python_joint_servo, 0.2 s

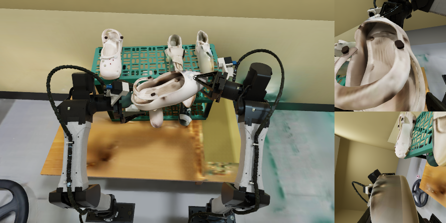R joints -6 91 117 -40 -75 60, 351 -104 521, 35 93 -7, 23 -16 -96, 45. L joints 4 86 110 -64 77 53, 301 87 470, 24 -96 -15, -95 -20 -22, 93. Camera -89 -14 998, 55 1 -83, 4 -100 2
right.servo_j([-0.108, 1.595, 2.039, -0.697, -1.310, 1.048])
right.gripper.move(0.045)
left.servo_j([0.076, 1.509, 1.917, -1.124, 1.351, 0.925])
left.gripper.move(0.093)

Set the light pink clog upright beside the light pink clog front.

right.servo_j([-0.103, 1.595, 2.037, -0.692, -1.298, 1.055])
right.gripper.move(0.000)
left.servo_j([0.206, 1.549, 1.987, -1.435, 1.372, 1.154])
